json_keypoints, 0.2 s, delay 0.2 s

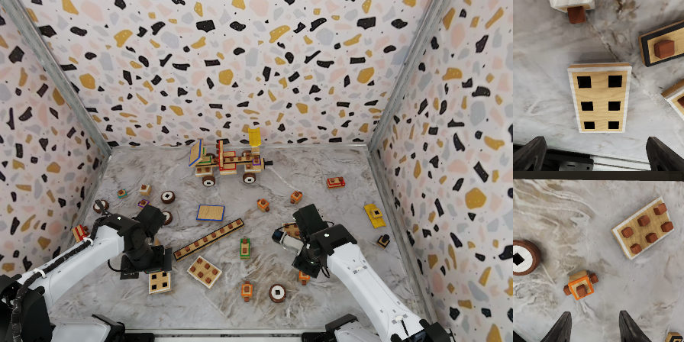R 203 -223 112, 24 9 -97, 86 -48 17, 45. L 184 224 79, -5 2 -100, 18 -98 -3, 90. Camera -118 -107 907, 63 2 -77, 0 -100 -3
{"right": {"points": [174.0, -234.2, 228.0, 174.4, -207.4, 106.6, 230.8, -238.5, 117.4]}, "left": {"points": [189.9, 222.3, 198.5, 194.4, 170.1, 77.2, 174.0, 278.7, 80.1]}}

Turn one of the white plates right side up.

{"right": {"points": [174.0, -234.4, 227.9, 174.2, -207.5, 106.5, 230.5, -238.7, 117.2]}, "left": {"points": [192.1, 222.6, 196.1, 203.8, 168.0, 76.1, 179.7, 276.8, 76.1]}}
